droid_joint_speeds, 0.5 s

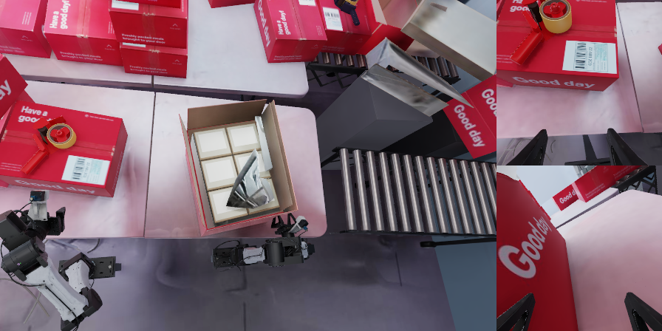R joints -89 100 41 -44 -80 -73, 171 -530 105, 98 5 -16, -4 -87 -49, 94. L joints 33 54 85 -85 25 30, 189 351 330, 67 -5 -74, -8 -100 -1, 61. Camera -9 -23 1415, 29 -25 -92, -8 -97 24

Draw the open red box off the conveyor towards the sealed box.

[0.00, -0.31, -0.25, 0.48, 0.03, 0.67, 0.00, 0.00, 0.00, 0.00, 0.00, 0.00, 0.00, 0.35]
